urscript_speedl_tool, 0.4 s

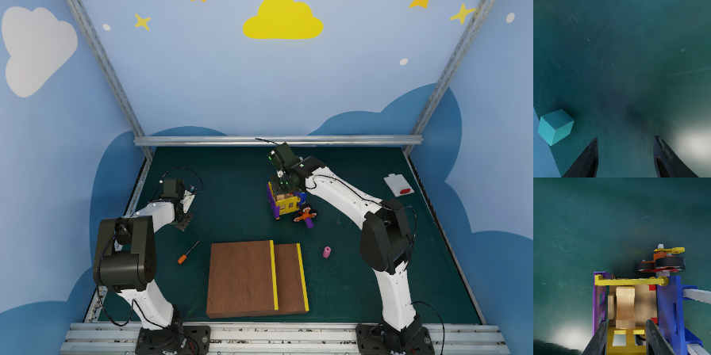R 45 744 565, -15 85 50, 96 1 27, 36. L -333 858 509, -26 87 41, 85 41 -34, 48. Camera 892, -1 78 63, 100 1 0

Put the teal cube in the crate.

speedl(in_tool([0.000, 0.000, 0.000, 0.00, 0.00, 0.00]), a=5) # right
rq_move(156) # right
speedl(in_tool([-0.030, -0.024, 0.021, 0.23, 0.17, -0.63]), a=5) # left
rq_move(125) # left
